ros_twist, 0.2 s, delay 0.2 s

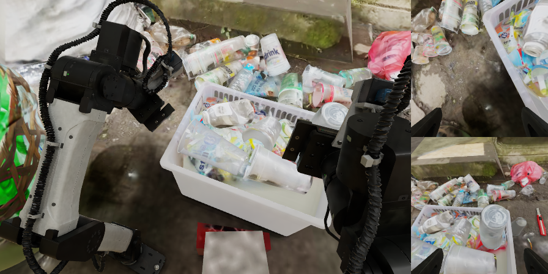R 304 -90 468, 85 19 -48, 19 -98 -5, 93. L 301 271 348, 54 5 -84, -33 -91 -27, 93. Camera 20 -15 832, 44 24 -87, 46 -89 -1

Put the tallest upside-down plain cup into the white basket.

right_twist: {linear: {x: 0.000, y: 0.001, z: -0.002}, angular: {x: 0.00, y: 0.00, z: 0.00}}
right_gripper: {position: 0.093}
left_twist: {linear: {x: 0.000, y: 0.000, z: 0.000}, angular: {x: 0.00, y: 0.00, z: 0.00}}
left_gripper: {position: 0.094}
